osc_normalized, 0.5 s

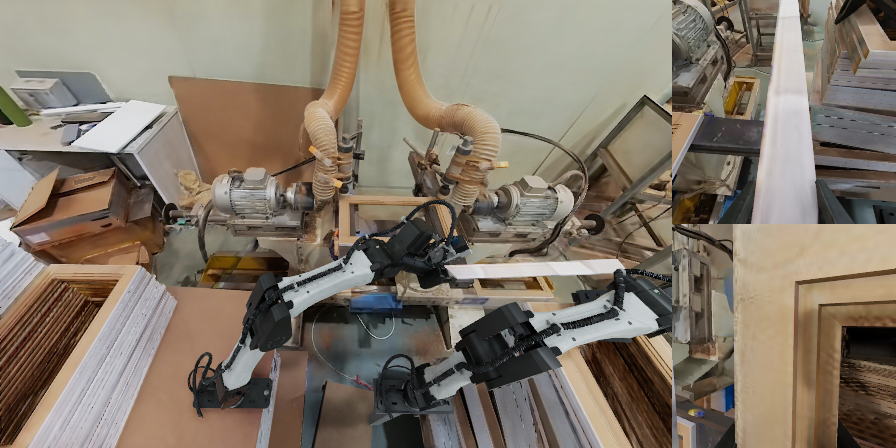R 135 -615 273, 39 -39 -83, -91 -1 -42, 44. L 234 -316 285, 7 -89 -46, -100 -8 1, 40. Camera -111 -9 849, 66 -2 -75, 1 -100 3

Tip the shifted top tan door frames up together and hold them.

[0.011, 0.013, 0.233, 0.011, -0.152, 0.008, 1.00, 0.000, 0.000, 0.000, 0.000, 0.000, 0.000, 1.00]
